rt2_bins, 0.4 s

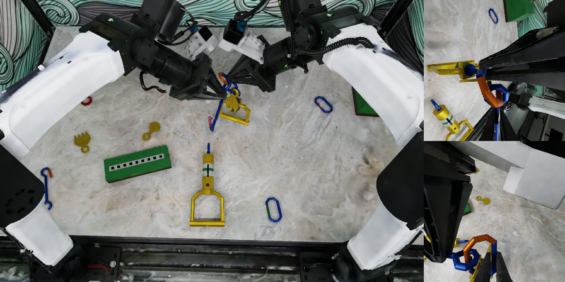R 379 -47 216, 7 76 -64, 99 -12 -4, 6. L 328 -19 223, -5 -77 -64, -23 -61 76, 6. Camera -2 -18 698, 42 3 -91, 2 -100 -2

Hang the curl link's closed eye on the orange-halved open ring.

0 128 128 128 128 128 128 255 128 128 127 129 128 127 255
